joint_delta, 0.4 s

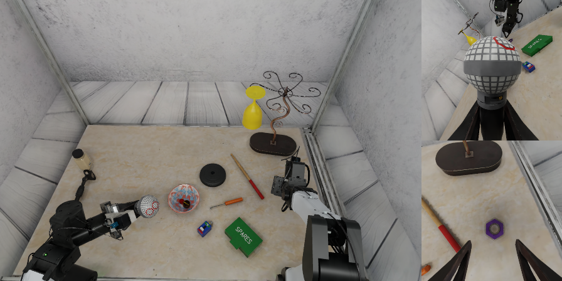R joints -6 84 41 -9 6 7, 356 -361 78, 60 -17 -78, -27 -96 0, 72. L joints -15 26 20 -15 34 52, 198 157 205, 61 -74 -28, -70 -34 -62, 31. Camera -131 -80 895, 66 2 -75, 2 -100 -1

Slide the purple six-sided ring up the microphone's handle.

R493545482570500504499 L500500500500500500485
